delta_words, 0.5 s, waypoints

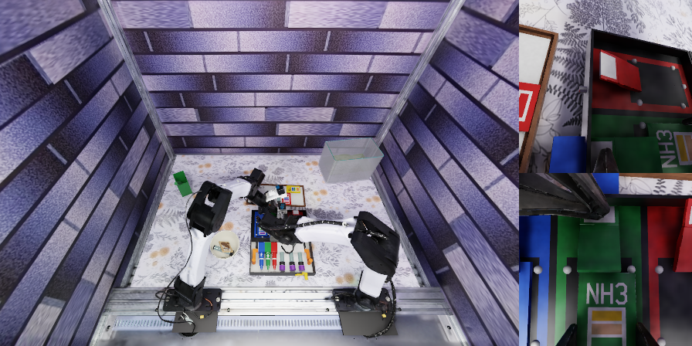R 95 843 389, 3 87 50, 100 -3 -1, 43. L 84 843 484, 76 62 -20, -2 -28 -96, 0. Camera 886, 0 76 65, 100 0 0

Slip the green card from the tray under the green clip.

R left 5 up 4 away 6 tipaway 1 tipleft 1 close 11 L left 2 down 8 near 3 tipleft 2
